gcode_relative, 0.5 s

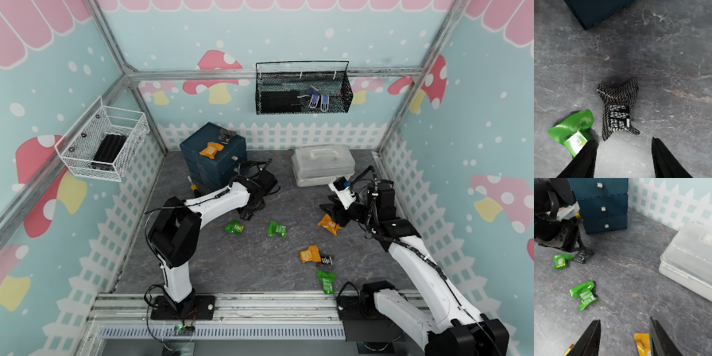R 278 -173 214, 61 62 -49, 71 -71 -1, 44. L 337 106 90, 38 17 -91, 45 -89 2, 51. Camera -136 30 859, 63 0 -78, 0 -100 0

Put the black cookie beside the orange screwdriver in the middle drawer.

T1 G91 G1 X0.0 Y0.0 Z0.0 A0.0 B0.0 C0.0 S44.4
T2 G91 G1 X-0.5 Y-0.1 Z-0.7 A0.0 B-0.2 C-0.1 S51.2
